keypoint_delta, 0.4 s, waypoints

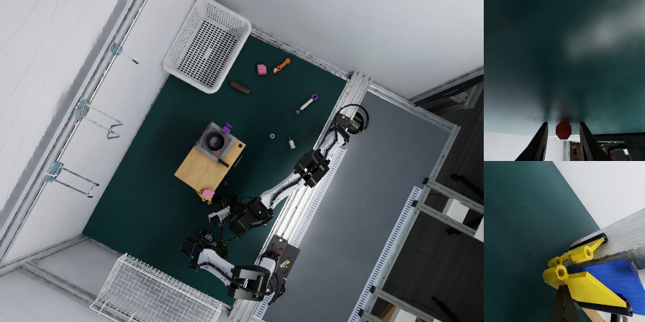R -108 1289 -101, -82 48 30, -8 -62 78, 0. L -82 1363 -357, 25 90 -36, 82 0 57, 37. Camera 1378, 0 100 4, 100 0 0

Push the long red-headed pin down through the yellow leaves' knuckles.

R480504508501505496500505497 L501501500472498477531498519
